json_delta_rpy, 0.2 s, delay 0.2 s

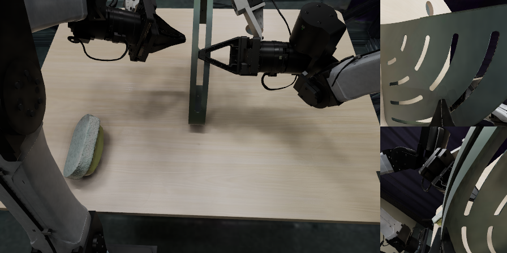R 350 132 162, -1 100 4, 70 3 -71, 2. L 402 183 153, 26 -86 -44, 9 -44 90, 0. Camera -47 131 555, 52 4 -85, 5 -100 -2

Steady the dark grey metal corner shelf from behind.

{"right": {"position": {"x": 0.1, "y": -0.6, "z": 0.1}, "rotation": {"roll": 0.0, "pitch": -0.4, "yaw": 0.0}, "grip": 0.00}}
